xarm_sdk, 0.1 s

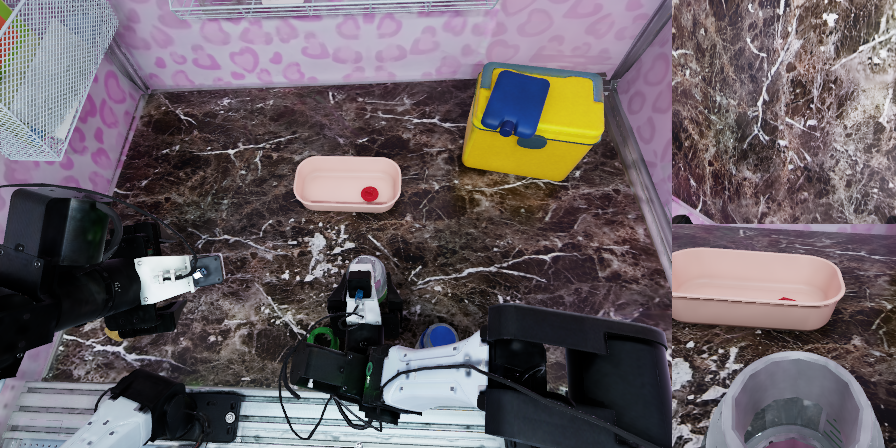R 213 0 70, 96 -2 -28, -1 -100 5, 66. L 170 257 226, 48 -12 -87, -87 -16 -46, 83. Camera -4 -8 699, 46 9 -88, 4 -100 -8
right.set_servo_cartesian([213.5, -0.2, 69.9, 169.2, -73.6, 10.1])
right.set_gripper_position(601)
left.set_servo_cartesian([170.0, 257.4, 225.7, -152.0, -10.5, -85.2])
left.set_gripper_position(757)

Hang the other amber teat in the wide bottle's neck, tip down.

right.set_servo_cartesian([213.8, 1.8, 63.0, 172.0, -73.5, 7.4])
right.set_gripper_position(222)
left.set_servo_cartesian([170.0, 257.3, 225.7, -152.1, -10.5, -85.2])
left.set_gripper_position(764)
